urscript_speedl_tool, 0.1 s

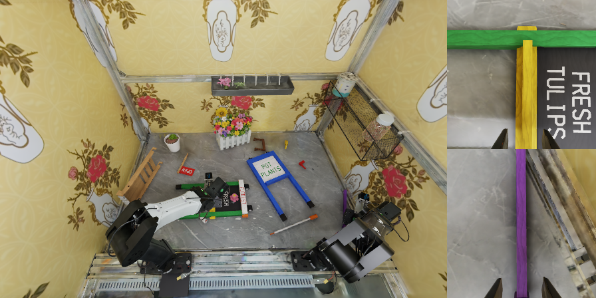R 548 833 301, 20 88 44, 91 0 -42, 35. L -71 815 392, -2 87 50, 100 -1 5, 31. Camera 889, -1 76 65, 100 1 0

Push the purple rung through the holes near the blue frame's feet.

speedl(in_tool([-0.012, -0.001, 0.043, 0.04, -0.05, 0.01]), a=5) # right
rq_move(159) # right
speedl(in_tool([0.000, 0.000, 0.000, 0.00, 0.00, 0.00]), a=5) # left
rq_move(170) # left
